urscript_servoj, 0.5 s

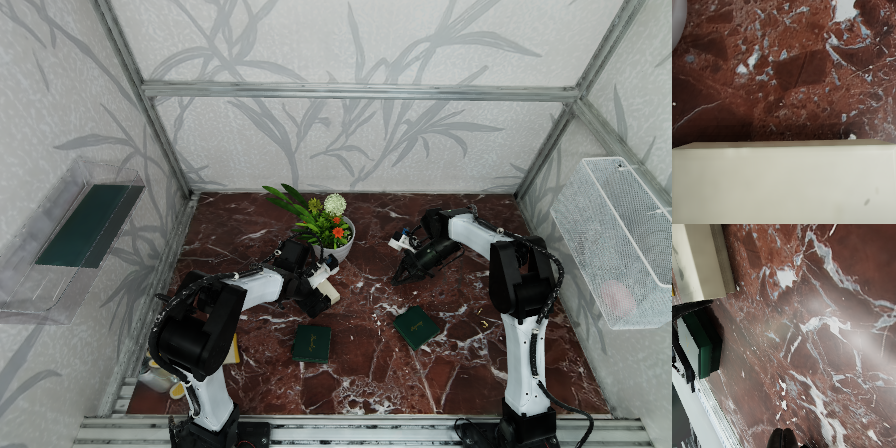R joints 13 131 98 -67 -48 -13, 361 -94 64, -29 71 -65, 23 -61 -76, 0. L joints -21 103 53 -13 15 27, 344 117 26, 31 -41 -86, -80 -60 1, 88. Camera -114 75 885, 63 -1 -77, 0 -100 1
servoj([0.2189, 2.2841, 1.7168, -1.1737, -0.8430, -0.2215]) # right
rq_move(255) # right
servoj([-0.3747, 1.7915, 0.9258, -0.2270, 0.2601, 0.4707]) # left
rq_move(20) # left

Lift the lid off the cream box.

servoj([-0.4659, 1.8380, 0.9919, -0.2498, 0.2501, 0.4593]) # left
rq_move(27) # left
